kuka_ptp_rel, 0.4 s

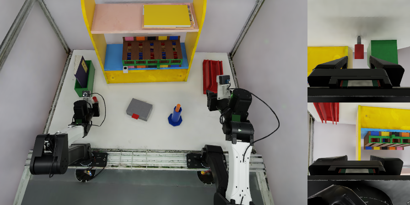R joints -4 36 56 -46 -13 -6, 232 -286 309, 89 15 -42, -17 99 0, 47. L joints 2 67 9 26 0 0, 299 312 62, 85 3 -52, -3 100 1, 44. Camera -198 -24 969, 49 -1 -87, 1 -100 1

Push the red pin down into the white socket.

R: GRIP(48.1)
L: PTP_REL {A1 -0.21, A2 4.50, A3 0.71, A4 3.79, A5 -0.16, A6 -0.10}
L: GRIP(43.7)
